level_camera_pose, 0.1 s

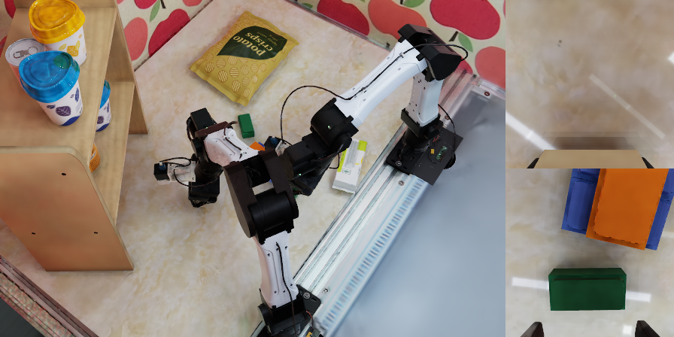R 119 1108 662, -22 97 13, 48 -1 88, 63. L -129 1135 645, -31 95 0, -4 -1 100, 63. Camera 1170, 0 85 53, 100 -1 0
R530777416478597513548499588063 L468784411469595500496499600063

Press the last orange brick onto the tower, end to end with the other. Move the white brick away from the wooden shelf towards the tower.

R529777415478597512549500587064 L469788411470595498497501600051
